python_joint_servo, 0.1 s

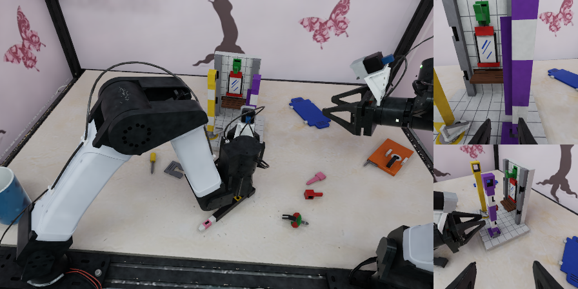R joints -15 74 43 -16 -64 -44, 318 -234 193, 52 79 -31, 84 -55 0, 58. L joints -61 131 55 73 -58 -1, 351 -47 84, 100 -6 -2, -7 -100 -4, 30. Camera -193 5 543, 72 2 -69, 5 -100 3
right.servo_j([-0.269, 1.289, 0.744, -0.272, -1.126, -0.764])
right.gripper.move(0.058)
left.servo_j([-1.070, 2.293, 0.967, 1.276, -1.010, -0.018])
left.gripper.move(0.030)

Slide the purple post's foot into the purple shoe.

right.gripper.move(0.059)
left.servo_j([-1.082, 2.293, 0.977, 1.302, -0.976, -0.021])
left.gripper.move(0.029)
